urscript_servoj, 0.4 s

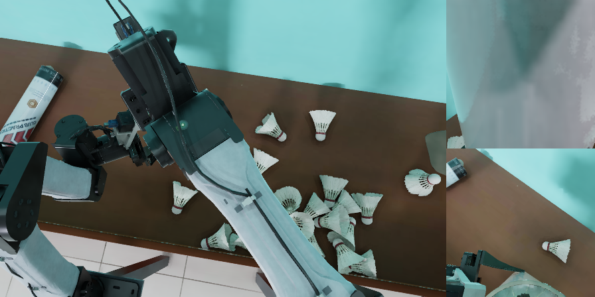R joints 44 111 110 -47 3 4, 380 128 391, 51 43 -74, 64 -77 -1, 0. L joints 9 117 29 72 67 13, 361 131 221, 52 -85 -11, -85 -52 3, 67. Camera 160 -26 887, 26 4 -97, 16 -99 0
servoj([0.7655, 1.9351, 1.9170, -0.8217, 0.0490, 0.0634]) # right
rq_move(255) # right
servoj([0.1580, 2.0484, 0.5027, 1.2621, 1.1706, 0.2282]) # left
rq_move(69) # left

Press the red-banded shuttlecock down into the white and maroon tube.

servoj([0.7677, 1.8984, 1.7991, -0.7464, 0.0500, 0.0478]) # right
servoj([0.1564, 2.0532, 0.4982, 1.2758, 1.1818, 0.2444]) # left
rq_move(82) # left
